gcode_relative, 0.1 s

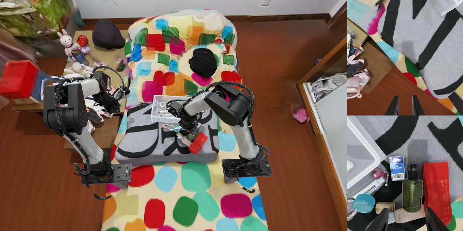R 239 -91 84, 10 -19 -98, -68 -73 7, 47. L 325 300 175, 12 -16 -98, -77 -64 1, 17. Camera -174 21 996, 48 -2 -88, -4 -100 0

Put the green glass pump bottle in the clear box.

T1 G91 G1 X-0.4 Y-0.3 Z0.4 A0.1 B0.1 C0.1 S47.5
T2 G91 G1 X0.0 Y0.0 Z0.0 A0.0 B0.0 C0.0 S16.4
